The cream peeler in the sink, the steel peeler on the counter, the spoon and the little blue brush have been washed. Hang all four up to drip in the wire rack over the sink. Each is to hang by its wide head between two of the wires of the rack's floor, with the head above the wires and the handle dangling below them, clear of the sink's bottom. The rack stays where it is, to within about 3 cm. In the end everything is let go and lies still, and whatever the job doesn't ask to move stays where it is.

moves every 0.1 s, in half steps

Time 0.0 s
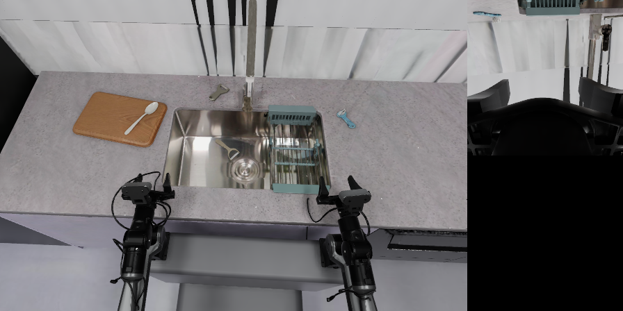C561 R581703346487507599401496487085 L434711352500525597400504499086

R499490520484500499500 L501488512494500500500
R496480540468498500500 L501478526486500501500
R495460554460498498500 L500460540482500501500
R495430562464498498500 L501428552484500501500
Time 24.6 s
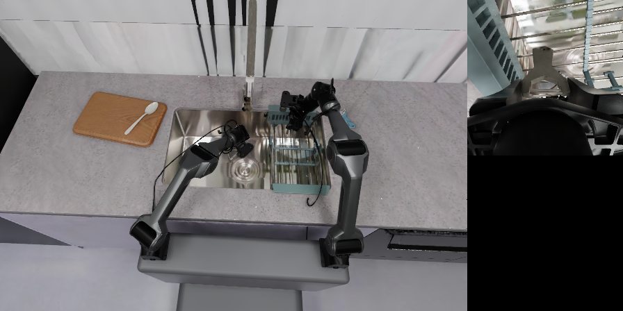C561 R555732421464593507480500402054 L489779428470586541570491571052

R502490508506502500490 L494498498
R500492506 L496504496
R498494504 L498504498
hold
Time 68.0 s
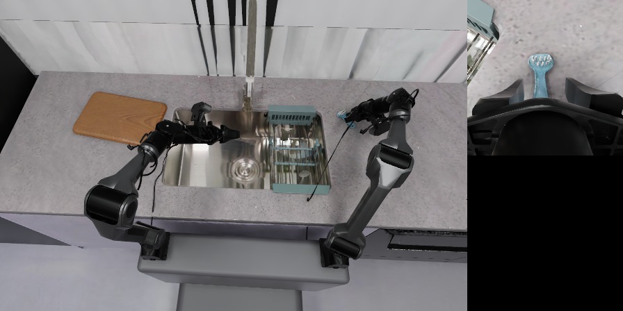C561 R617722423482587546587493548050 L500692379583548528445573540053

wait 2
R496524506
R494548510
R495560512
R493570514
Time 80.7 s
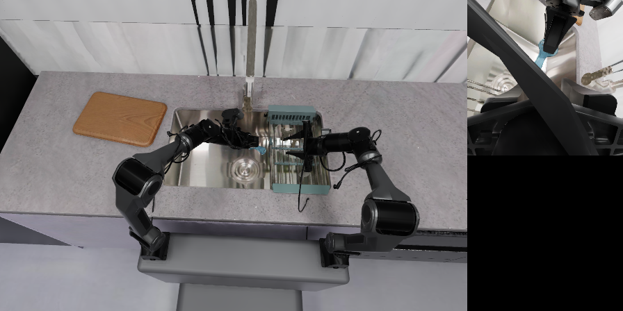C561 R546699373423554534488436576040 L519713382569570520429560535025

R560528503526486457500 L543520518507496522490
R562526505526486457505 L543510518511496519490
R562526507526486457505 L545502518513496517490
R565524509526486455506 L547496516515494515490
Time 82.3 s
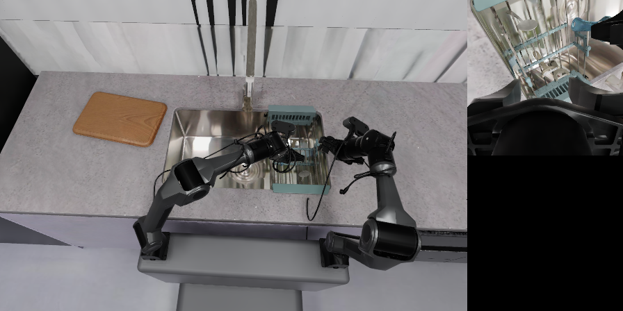C561 R581705371471585543412459523058 L545723375525591532407513536025

R586504534529486447500 L544500502523496519490
R582500534528486449500 L538510506523496517490
R576496534526488453500 L531514511523496513490
R566494535524490457500 L525510515520498509490
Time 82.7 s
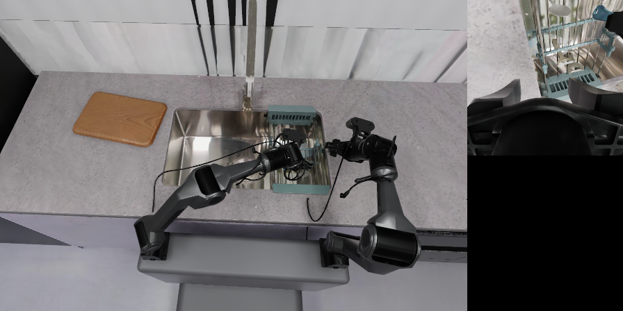C561 R589705372484586549404476511058 L550731373512593535406500533025

R558494533522492463500 L519502521520498503490
R552492532520494467500 L515492523520500499490
R546492532519496471500 L513488525520502497490
R542490532519496475500 L513484525520502495490
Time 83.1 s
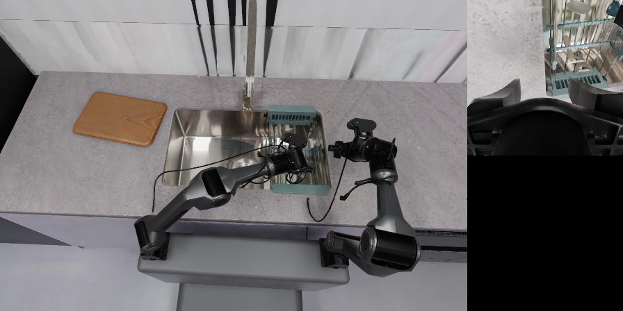C561 R593705372490585551401486506058 L550736372508593535405496531025

R540490534517496475500 L515482525520504495490
R540490534517496477500 L517482523520504495490
R540490534519498477500 L519482523520504495490
R538490534519498477500 L519480523520504493490
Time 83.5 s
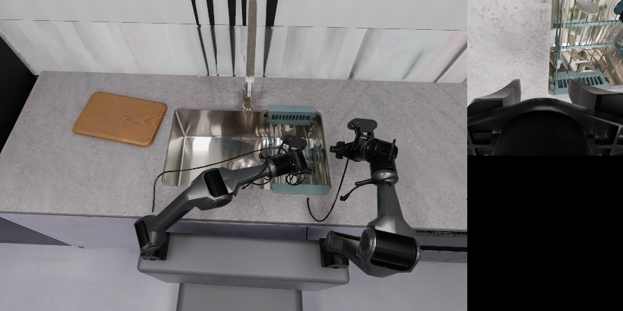C561 R595705372493585552401490503058 L550739373506593536405494531025

R534490532517500481500 L519472525520506491490
R530490531515500483500 L519464525520506491490
R528490531515500485500 L517464523520506491490
R526490531515500485500 L515464523518506493490
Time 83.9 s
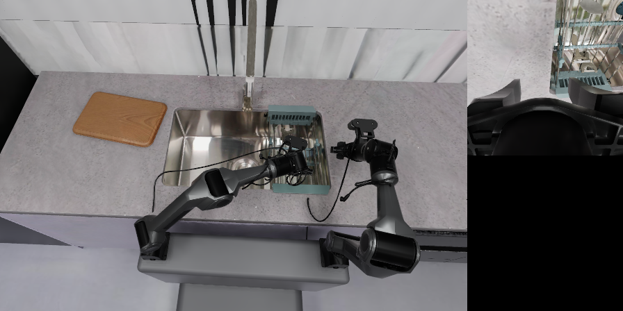C561 R596705373495585553400493502058 L550739373507593536405495531025

R526492531515502485500 L515466523518506493490
R522490531515502487500 L511468519516504493490
R515492527512502491500 L509472516514504495490
R507492522510500496500 L504480510508502498490
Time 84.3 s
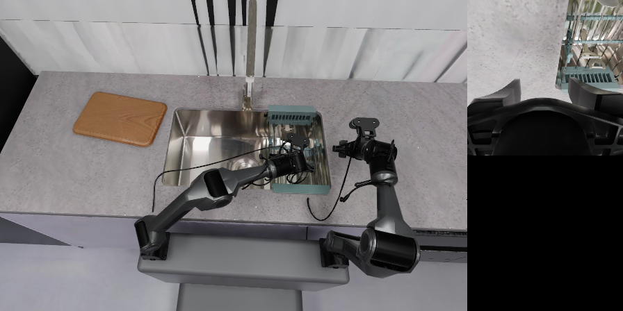C561 R598704375499582557400498502058 L552736375510590542406495532025

R503496516506500498500 L500492504
R500498510
R500500506
hold
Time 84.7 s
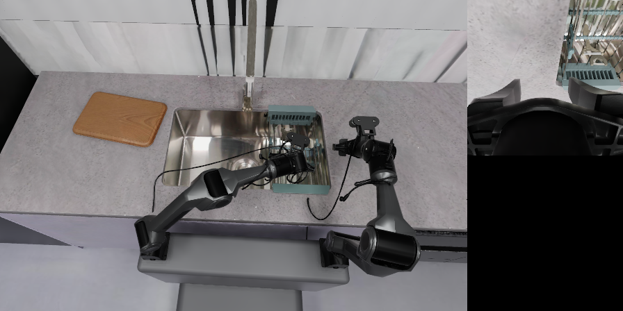C561 R599704376500581558400499502058 L552735376510590543406495533025

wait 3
L498514504
L500530506
L501550514494502500490
L501568522486502501490
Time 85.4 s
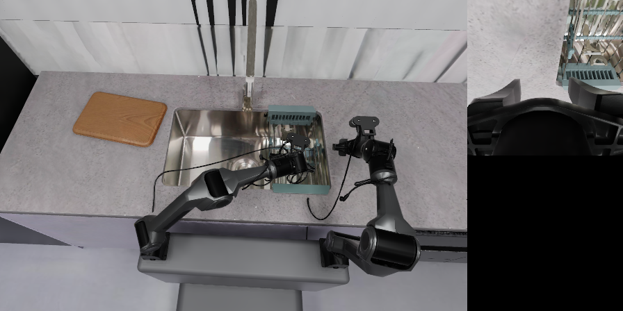C561 R599704376500581558400499502058 L553738376511590543406495534025

L499564520484516503490
L497550514486528505490
L500530508490542502490
L500524502492548502490
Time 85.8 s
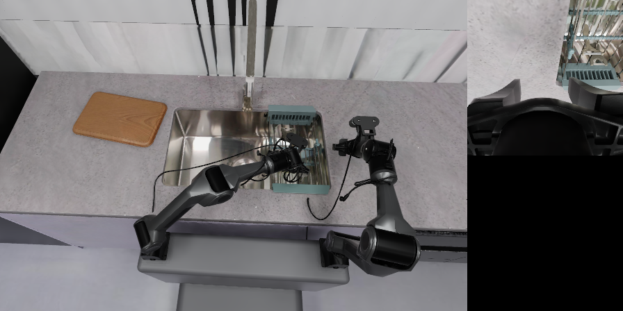C561 R599704376500581558400499502058 L552746379513593535413494549025

L502518498494550500490
L504512498494548500490
L504510498494548498490
L504510498494548498490
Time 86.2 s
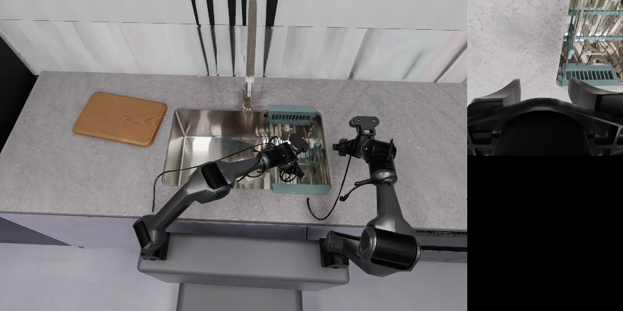C561 R599704376500581558400499502058 L551748379519594528431492572025

L504510498494548496490
L506510500492548496490
L506510498492548496490
L508510498492546494490
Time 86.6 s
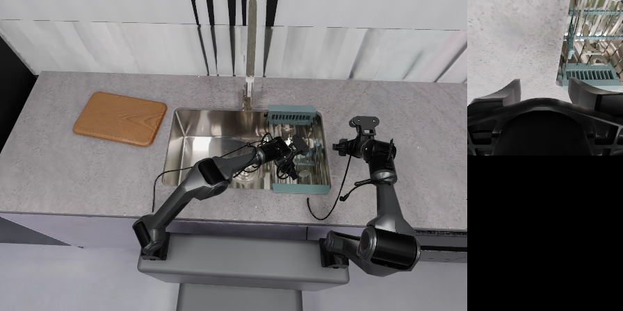C561 R599704376500581558400499502058 L550749380523595520454493589025

L510510498492546494490
L510514498492546494490
L508514494490546496490
L508514492488546497490
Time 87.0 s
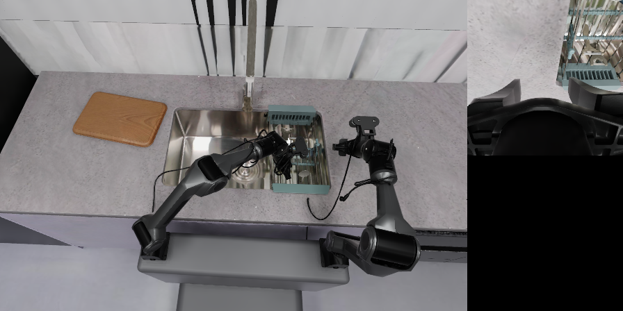C561 R599704376500581558400499502058 L550751381527596511481494598025

L508514490488544497490
L510514490488542495490
L511516487488528495490
L511516487488514493490
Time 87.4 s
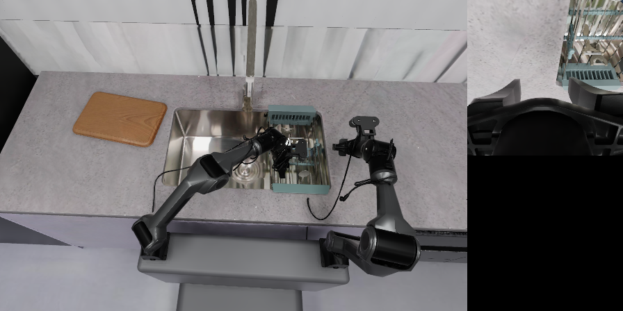C561 R599704376500581558400499502058 L551753381527596504504495600025

L511512485488502493490
L509508486488496493490
L509508488488494493490
L509508488488494493490
L509508488488494493518
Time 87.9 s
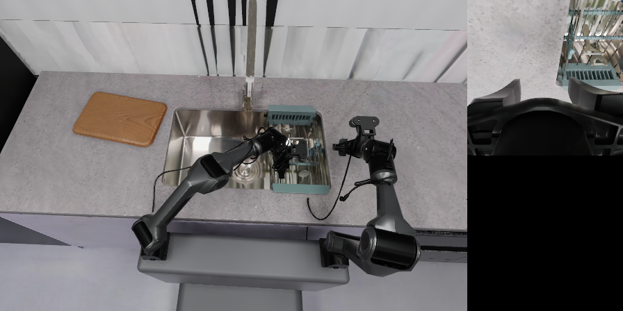C561 R599704376500581558400499502058 L551754381527596503506495600025

L509508488488494493518
L508506490490494494515
L506502492492496496500
L504500496
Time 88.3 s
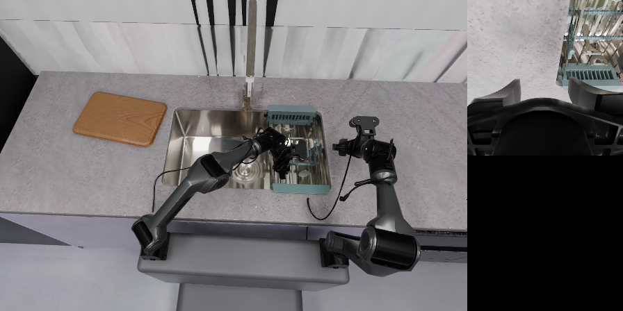C561 R599704376500581558400499502058 L551754380529596499504500600041

L504500498
hold
L502474498
L500452498
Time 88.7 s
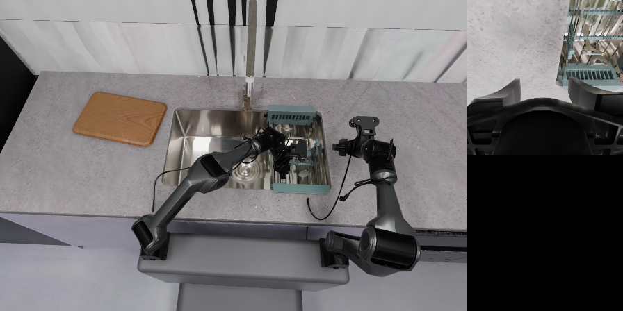C561 R599704376500581558400499502058 L552754380530595499503501600041

L498420496502498498500
L496394498506494494500
L490392498513484485500
L480408497519476481500
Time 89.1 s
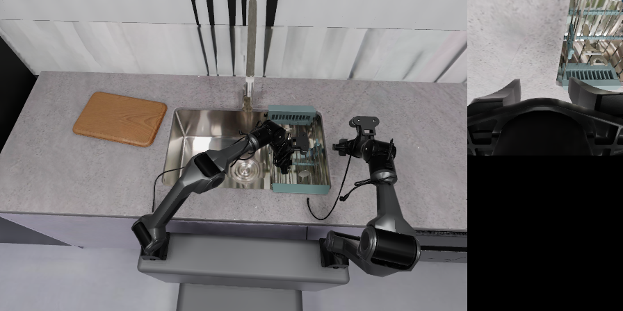C561 R599704376500581558400499502058 L551740379534594502497499600041

L464438492521468479500
L455456490521466479500
L444446495513462483505
L436432499507458486505
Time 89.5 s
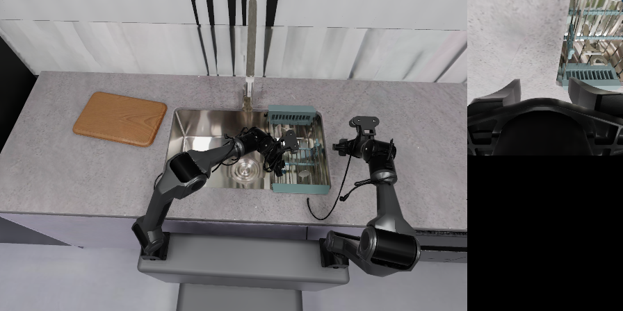C561 R599704376500581558400499502058 L542732376540590516477494597044

L428422506502456490508
L421422514498456492506
L415444514498460492508
L408468508500462492505
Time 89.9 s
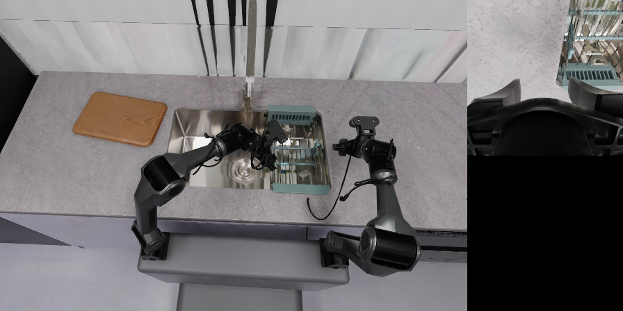C561 R599704376500581558400499502058 L529719376541588523454498589054

L420488504500470494500
L426490504506472490505
L426488504507474486505
L428490504509474486500
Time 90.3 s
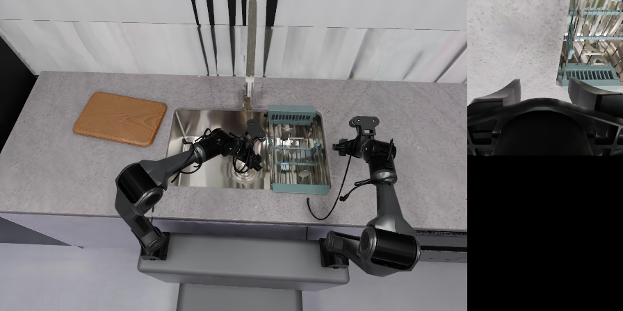C561 R599704376500581558400499502058 L515716373542586529440502580059

L428486504509474486500
L432482503509474486500
L436480503509476486500
L458488508510484492500
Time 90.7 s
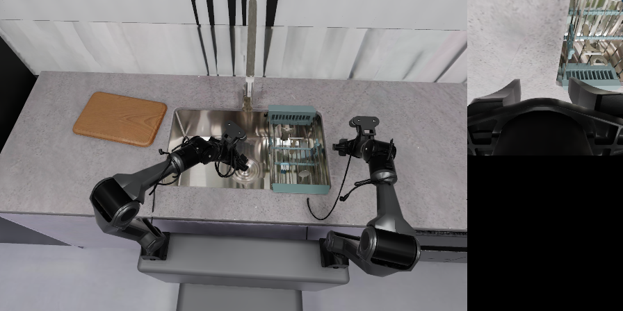C561 R599704376500581558400499502058 L504711371544582537429507570059

L466492510510488494500
L471496511510490496500
L471496511508490496500
L477498513508490498500
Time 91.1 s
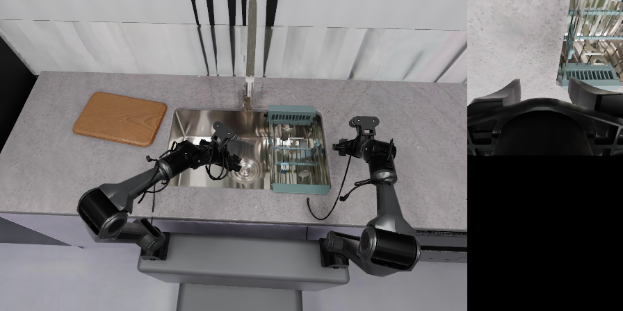C561 R599704376500581558400499502058 L498708369546579541425509565059

L481500515508492498500
L487504515508494498500
L487506515508494500500
L489506517506494500500
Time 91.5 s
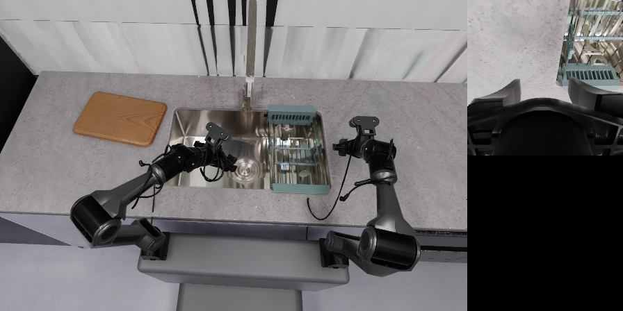C561 R599704376500581558400499502058 L495707368546577544422511562059

L489504517506494500500
L493506518508496502500
L497508518506498504500
L501512520506500504500
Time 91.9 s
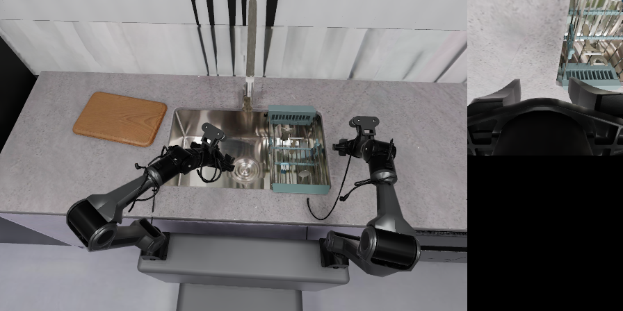C561 R599704376500581558400499502058 L493705368546576546421512560059

L505512520506502506500
L505514520506502506500
L505514520506502506500
L505512516504502504500
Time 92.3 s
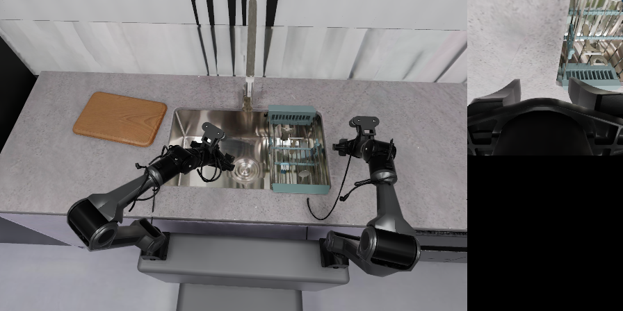C561 R599704376500581558400499502058 L493706369546575547421510560059

L504510510
L502506506
L500504504
hold
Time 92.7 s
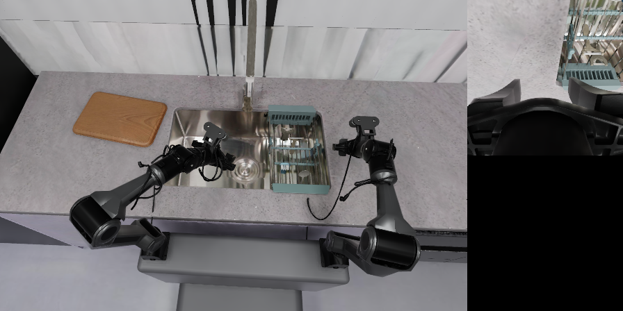C561 R599704376500581558400499502058 L493707370545576547421509561059

hold
hold
hold
hold
